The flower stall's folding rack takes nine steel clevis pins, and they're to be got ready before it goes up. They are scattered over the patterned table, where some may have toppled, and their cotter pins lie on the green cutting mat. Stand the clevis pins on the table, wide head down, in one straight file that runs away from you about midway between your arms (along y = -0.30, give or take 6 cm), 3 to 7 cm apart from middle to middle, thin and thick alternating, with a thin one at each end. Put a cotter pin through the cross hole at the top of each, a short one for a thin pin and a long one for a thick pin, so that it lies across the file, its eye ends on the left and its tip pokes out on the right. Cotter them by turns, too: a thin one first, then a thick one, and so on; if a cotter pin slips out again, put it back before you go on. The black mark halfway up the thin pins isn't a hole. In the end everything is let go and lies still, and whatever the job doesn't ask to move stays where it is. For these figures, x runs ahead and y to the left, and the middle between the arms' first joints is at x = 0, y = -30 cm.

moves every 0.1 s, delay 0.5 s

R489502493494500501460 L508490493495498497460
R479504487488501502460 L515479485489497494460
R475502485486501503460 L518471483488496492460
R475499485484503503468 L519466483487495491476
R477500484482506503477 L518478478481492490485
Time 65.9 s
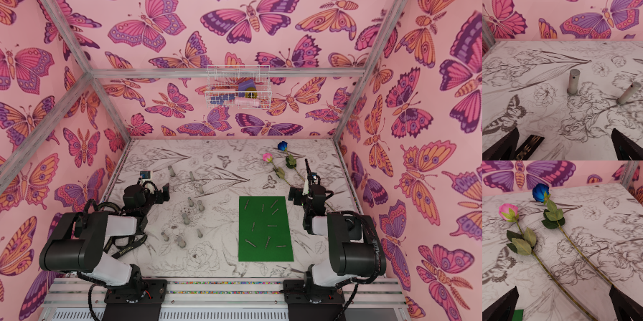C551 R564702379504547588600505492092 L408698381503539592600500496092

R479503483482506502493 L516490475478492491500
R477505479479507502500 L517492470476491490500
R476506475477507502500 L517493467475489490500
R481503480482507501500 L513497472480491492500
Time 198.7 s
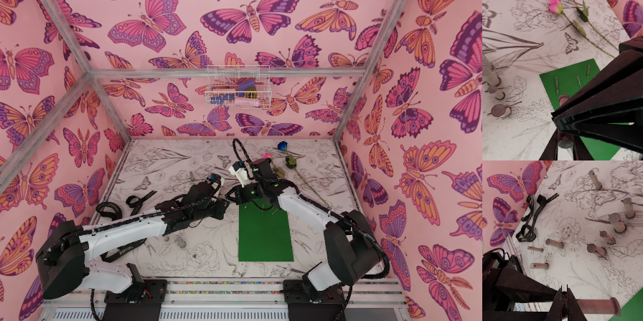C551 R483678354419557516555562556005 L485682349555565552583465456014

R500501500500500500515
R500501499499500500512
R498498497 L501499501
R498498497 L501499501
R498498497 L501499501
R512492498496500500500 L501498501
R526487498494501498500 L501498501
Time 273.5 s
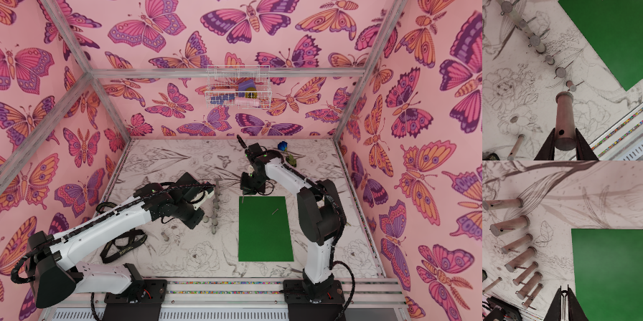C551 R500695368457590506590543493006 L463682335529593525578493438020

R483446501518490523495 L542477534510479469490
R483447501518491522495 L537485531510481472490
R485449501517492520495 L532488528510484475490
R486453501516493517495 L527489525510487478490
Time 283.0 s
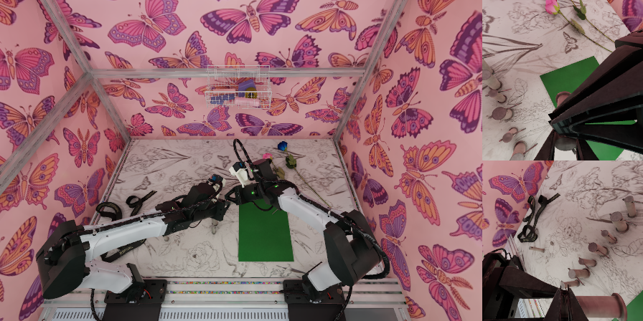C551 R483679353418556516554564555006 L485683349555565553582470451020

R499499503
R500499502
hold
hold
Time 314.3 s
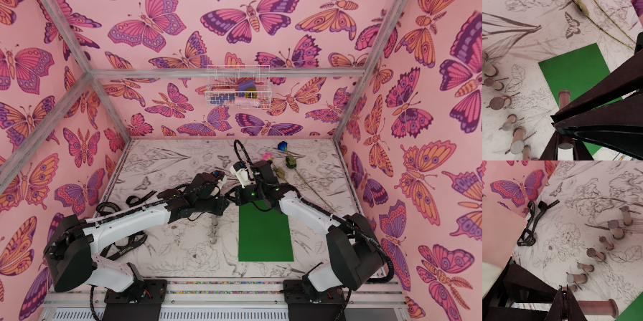C551 R483677354418554521555560558005 L485683349553575539583465455014

R501508492494499500497
R501508492494499500515
R501508492494499500515
R501508492494499500512
R497504489494497502500 L503498499
R497502489494497502500 L505498498
R497502490494497502500 L505498498
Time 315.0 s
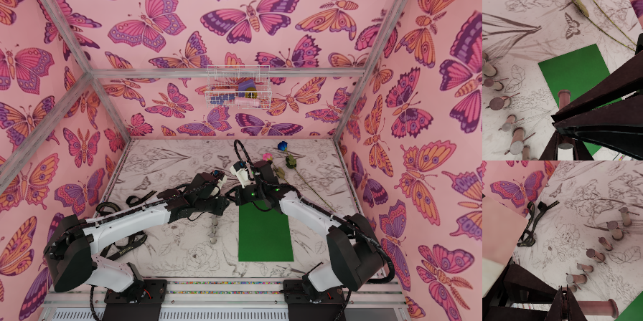C551 R483677355419554522555560558006 L485683349553575539583465456014

R511496488493498501500 L505497498
R524490486492499499500 L505497498
R527487486492499498500 L505497498
R529491488491501494533 L505499496500503499490
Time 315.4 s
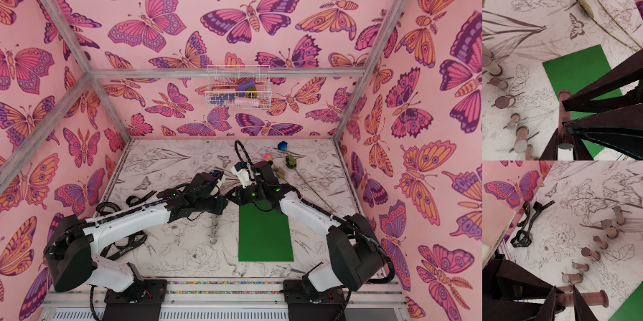C551 R484679355420555524558559557018 L484683350551576540584466458014

R533495502494507489532 L503512482494506503490
R538495513496513486517 L498525474496507508490
R541493519499515483500 L495526475501506511490
R543494521501517481500 L493525478508504512490
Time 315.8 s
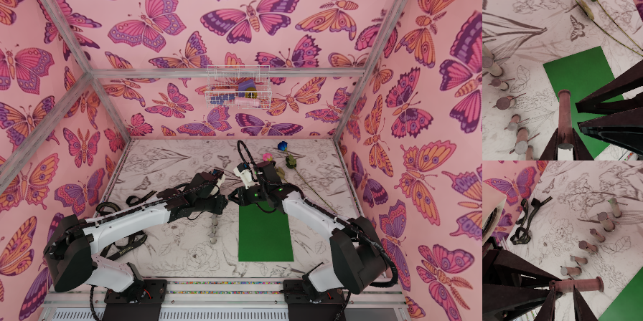C551 R489679349421559516558562553018 L484680354552572547584466459014

R544496522502518480500 L491518485513503512490
R546499521503519479500 L490509490511502509490
R547499522503519478500 L491505493507502506490
R547499523504520477500 L491506494503501505490
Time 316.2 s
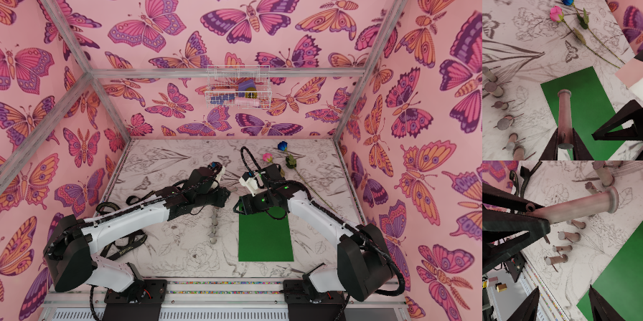C551 R497683342430572506567562541050 L487678354554568549583466456014

R547498525504521477500 L491510491500502506490
R548499524505522477500 L491513489498502507490
R549500524506523476500 L492514487497503507490
R550500524507523476500 L491514481490499504490
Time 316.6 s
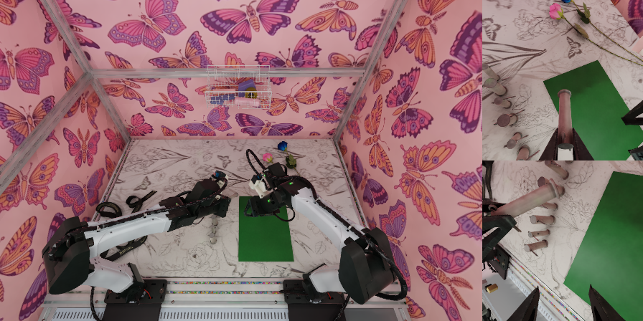C551 R508686339447585504582549529050 L487680353551564557584476452014

R550500524508523476500 L489512476484494501490
R551500524509523476500 L489510473479489498490
R551501522509523475500 L490507473476486495490
R540499523510519481500 L491504474475484494490
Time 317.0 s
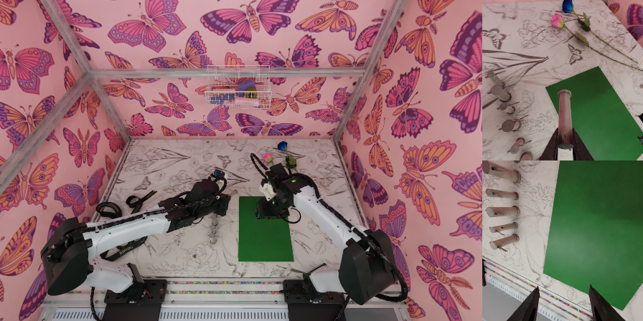C551 R520690337468595503593531517050 L486680353550563559585477452014

R529497523510515487500 L492500474475482494490
R521496523510512492500 L493499473475482494490
R516495524510510494500 L492500471475481494490
R514495523510509495500 L490502471475480495490
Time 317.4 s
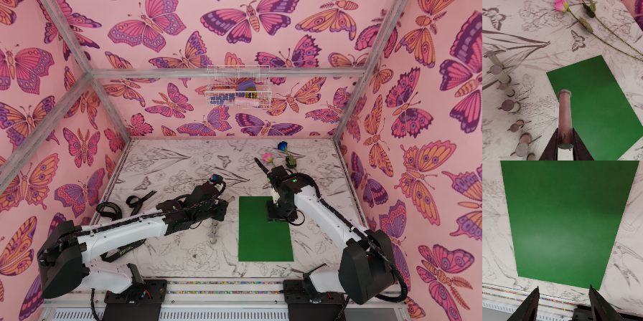C551 R530692336489599504599511504050 L483683346546571553588472460014

R513495523510509496500 L489502470474480496490
R510495522509507497500 L490502471474479497490
R506495518508505498500 L490501470475479498490
R503495513506502499500 L489502470475479499490
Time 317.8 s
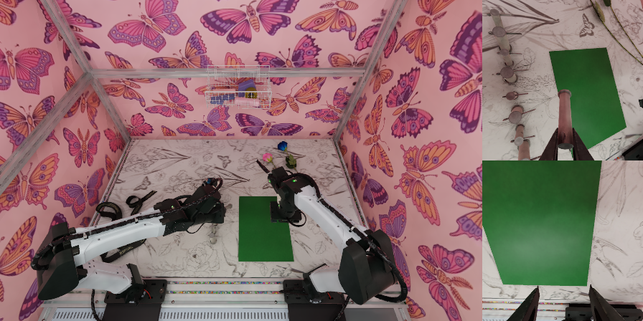C551 R535693336497600504600503499050 L482682340543578545590461481014

R500496508504501500500 L488504469474479500490
R499496505 L486504469474478501490
R499497503 L486504468475477502490
R499497501 L486505467475477503490
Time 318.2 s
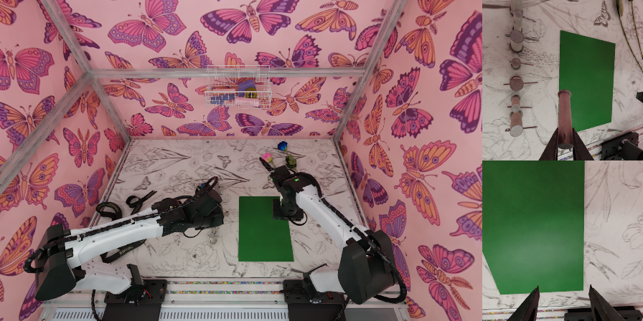C551 R538692339501600509600499493050 L480682334540584537589455506014

R499498500 L486505467475477504490
L485505467475476506490
L485505467475475508490
L485506469478478509490
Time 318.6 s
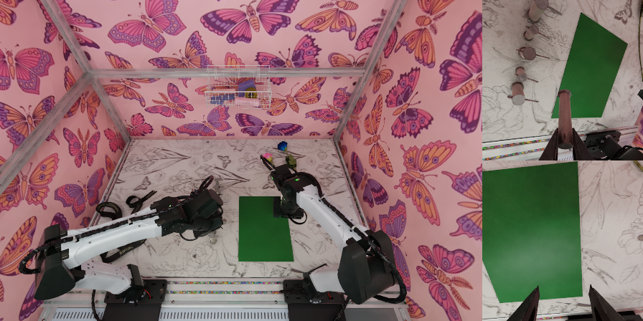C551 R538692341502599513600499492050 L478682327536589528584456531014

L485509473480480510490
L484510475481483511490
L485509477482484511490
L483511470480487512490
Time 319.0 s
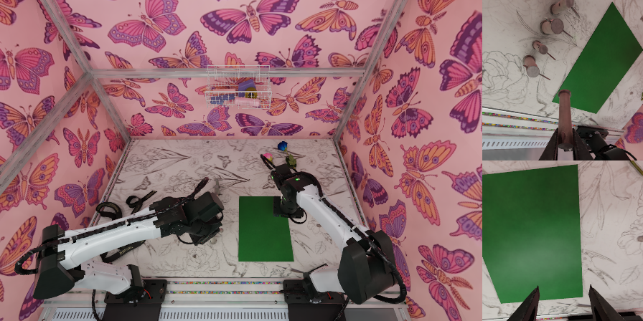C551 R538692342502599513600499491050 L477681320533593519575463554014

L481514463477489513490
L482528470479491512490
L484541482483491511490
L485546490486492510490
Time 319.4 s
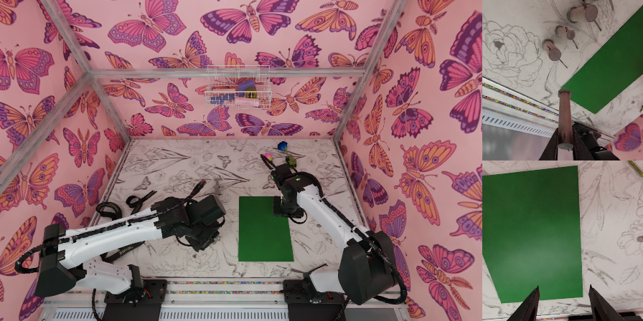C551 R538691342502599513600499491050 L475681315527595512567472569014

L488547497488492509490
L492541503491492506490
L493536503492492505490
L492531503492492505490
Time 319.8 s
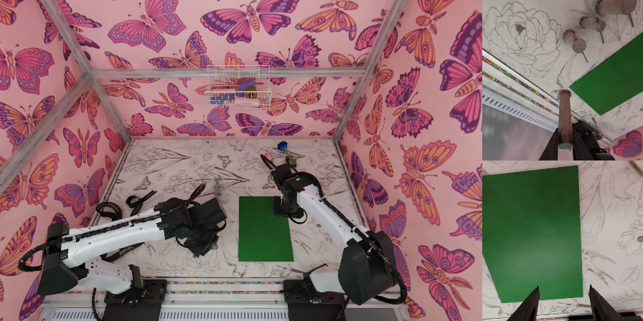C551 R538691342501599513600500491050 L474685310523597502563483576014

L492526502491492505490
L491523502491493506490
L489522499491494507490
L488519494491495507490
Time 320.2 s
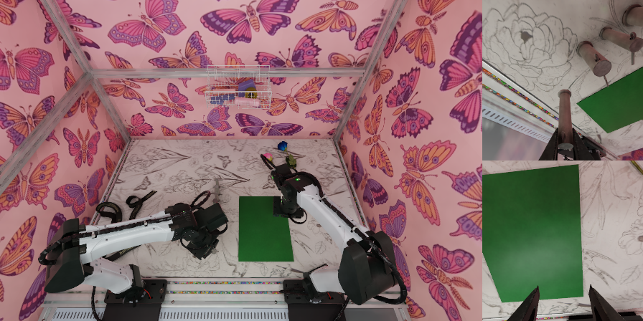C551 R538692341501599513600500491050 L473697312520598500559488580014

L487516493490495507490
L486515494490495507490
L486515496490494508490
L486515496490494508490
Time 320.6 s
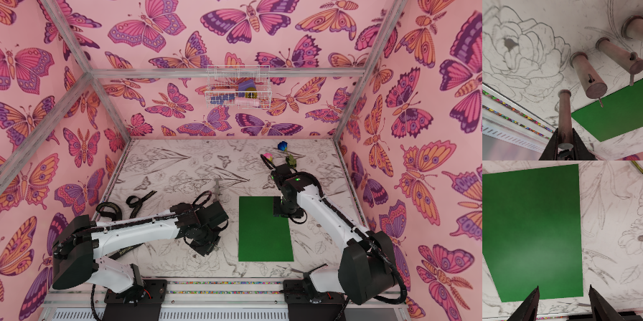C551 R538692341501599513600500491050 L474701316522598501555487583014

L487515496490494508490
L488512494490495507490
L488510492491496506490
L489508490491497506490
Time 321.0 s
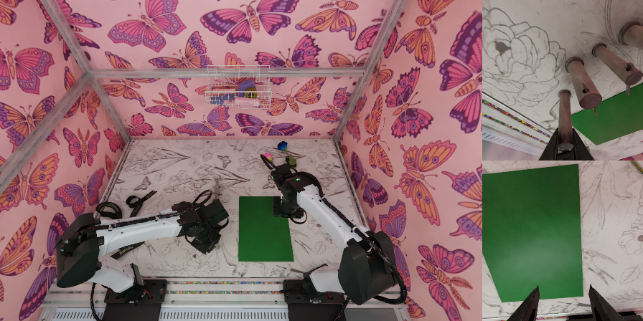C551 R538692341501599513600500491050 L474703318522597501553487584014

L489508489491497506490
L489508488491497506490
L489508488491497506490
L489508489492497506490
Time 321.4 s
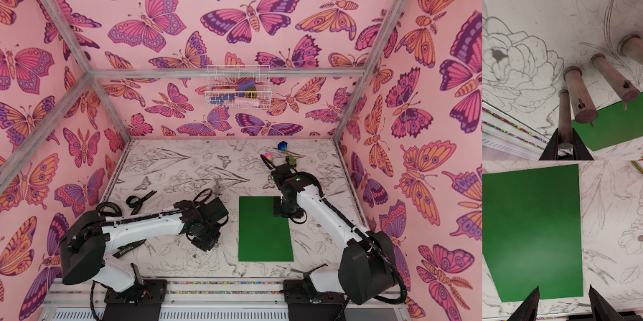C551 R538692341501599513600500491050 L473704320521598501551488585014

L490506491493498506490
L492503493495499504490
L495500496497499503490
L498498499
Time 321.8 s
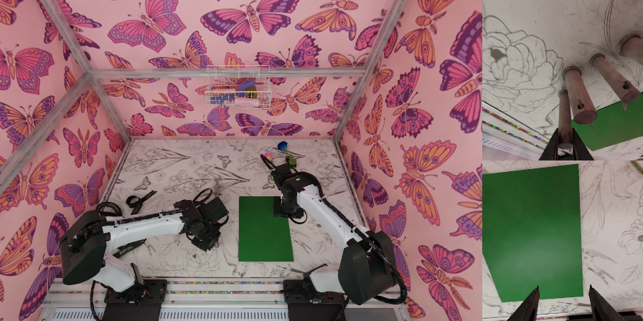C551 R538692341501599513600500491050 L473705319521598499550490586014

hold
hold
hold
hold
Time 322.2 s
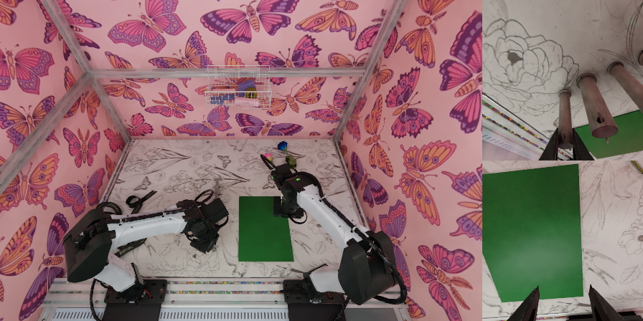C551 R538692341501599513600500491050 L470707317516598494549497587014

L500504500500500501490
L499508499499501502490
L499507500
L499505500
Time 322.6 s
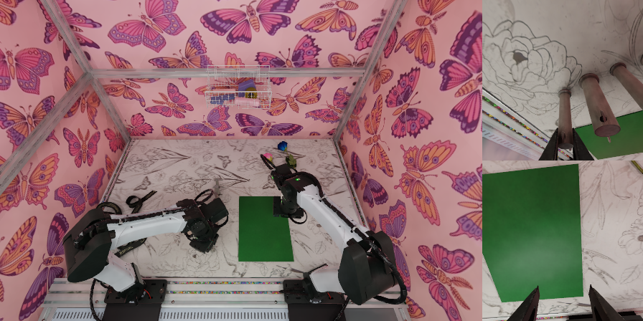C551 R538692341501599513600500491050 L470706317516599493548498587014

L500502500500501500514
L500502500500501500513
L500502500500501500512
L500502500
L500502500
hold
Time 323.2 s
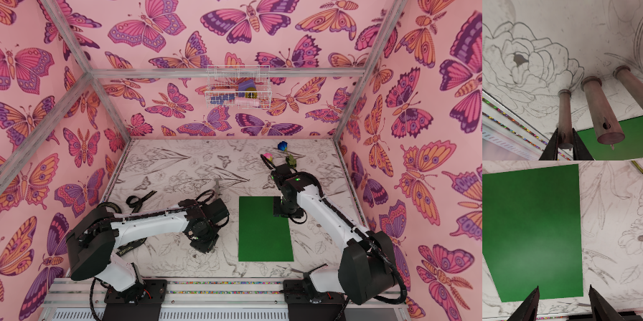C551 R538692341501599513600500491050 L470707317514599492548500587014

L503483502505500494500
L507464505509500487500
L505447506514502482500
L502437507516503479500
L486453510514510489524
L471472513512516499524
L462487515510521508513
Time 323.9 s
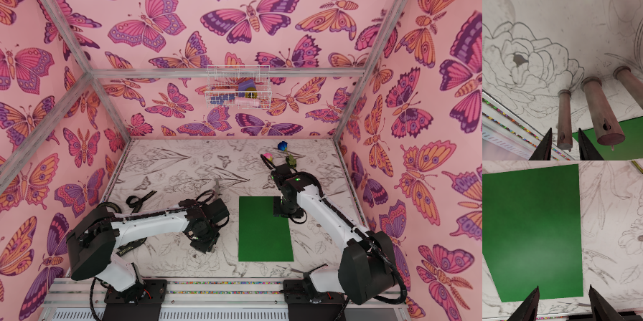C551 R538692341501599513600500491050 L471705317517598494548497588026

L459491515511525510500
L459490515511528510500
L458490515512529511500
L458491515511530511500
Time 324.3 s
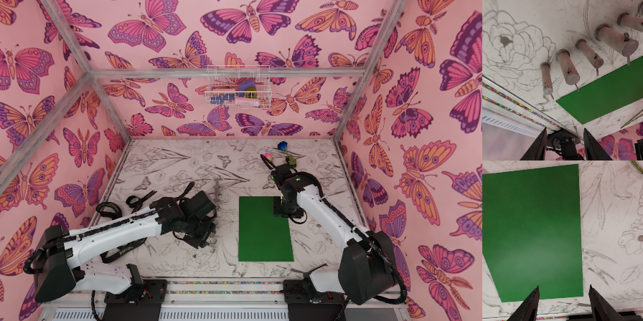C551 R538692341501599513600500491050 L468689321533594507550477583049

L458492515511531512500
L457493516511531512500
L457493516511531513500
L457494517510531513500
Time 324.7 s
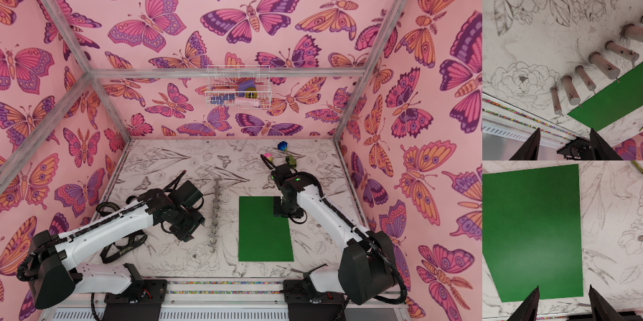C551 R538692341501599513600500491050 L456689326525597506568478570049

L457495517509532513500
L460497517509530513500
L465500515508528512500
L471501513506525511500
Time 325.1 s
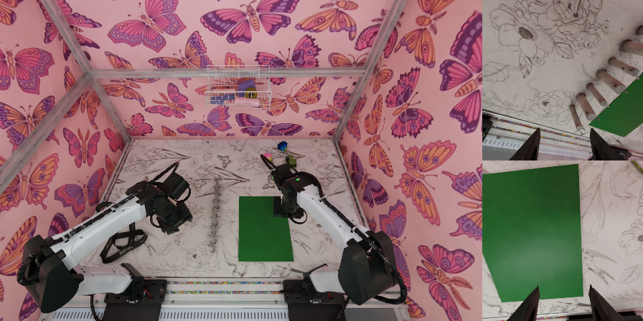C551 R538692341501599513600500491050 L444689332517598507585481549049

L480501509505518508500
L483502508504515508500
L485503508503513507500
L484504508503511507500
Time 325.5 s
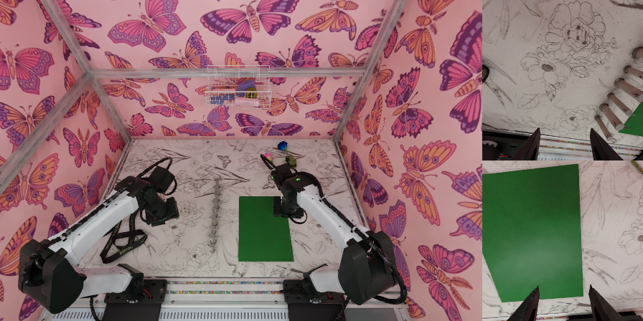C551 R538692341501599513600500491050 L432689336510599509596488526049

L486504508503509506500
L488503508504509506500
L488504507504508506500
L488505507503507506500
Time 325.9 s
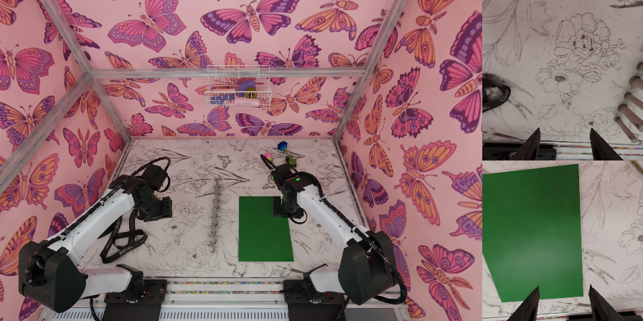C551 R538692341501599513600500491050 L427689338507599510599492511049

L487506506503507505500
L490505505502505505500
L493504504502504504500
L496502504502503503500
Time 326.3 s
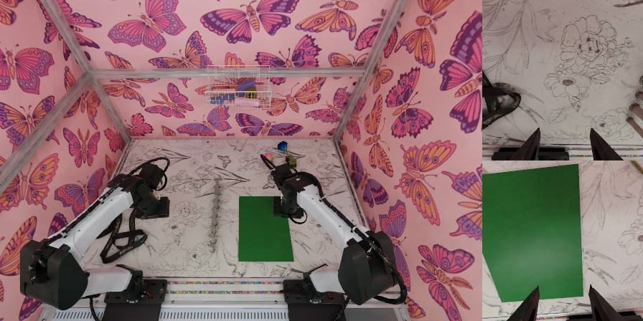C551 R538692341501599513600500491050 L424690340504599511600495503049

L496502503502502503500
L496501503503501503500
L496501503503500503500
L497502502502500502500
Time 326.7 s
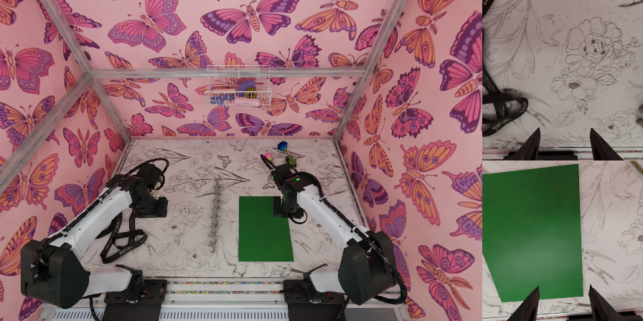C551 R538692341501599513600500491050 L421690341503599511600497499049

L498501501
hold
hold
hold
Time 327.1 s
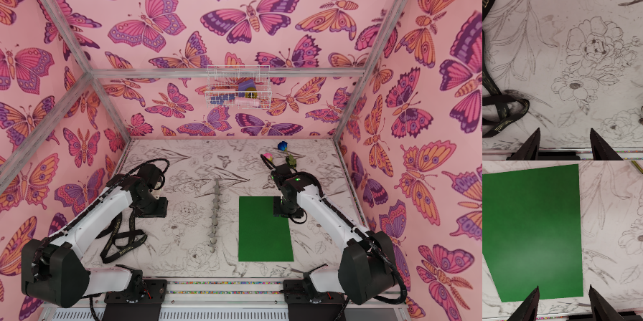C551 R538691341501599513600500491050 L421691341502599512600499498049

hold
hold
hold
hold
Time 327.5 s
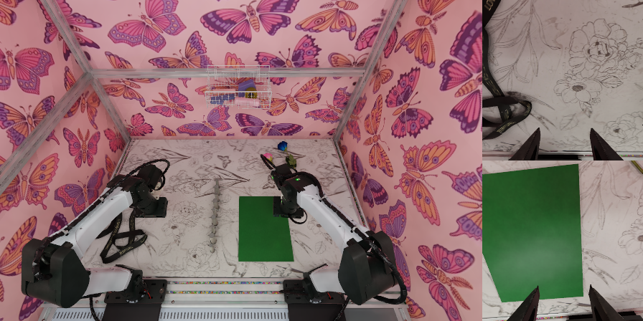C551 R538691341501599513600500491050 L420691342500599513600500498049

hold
hold
hold
hold
hold
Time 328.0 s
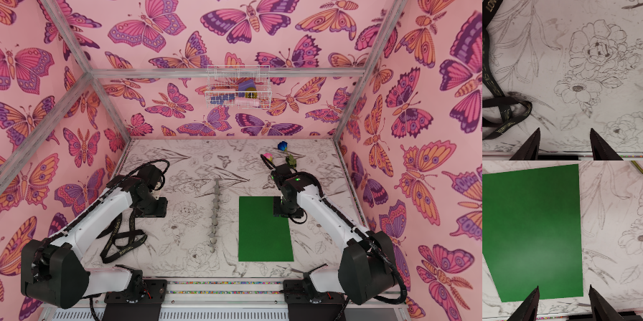C551 R538691341501599513600500491050 L420691342500599513600500498049

hold
hold
hold
hold
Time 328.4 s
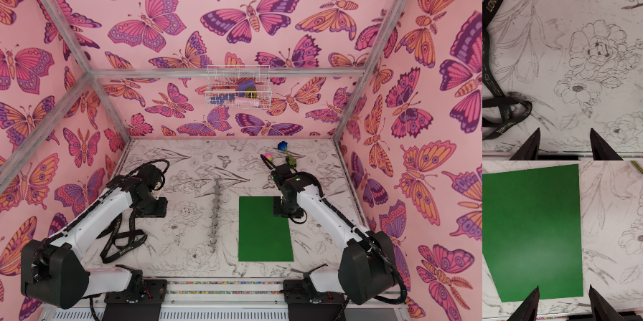C551 R538691341501599513600500491050 L420691342500599513600500498049

hold
hold
hold
hold
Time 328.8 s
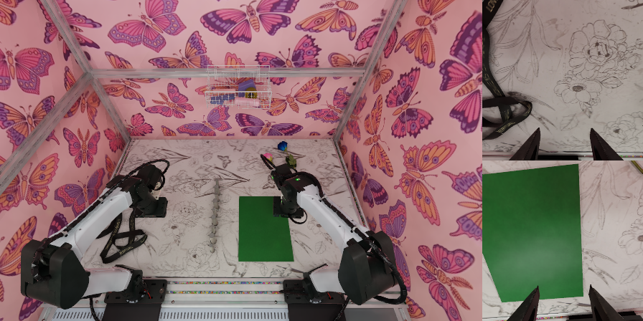C551 R538691341501599513600500491050 L420691342500599513600500498049

done
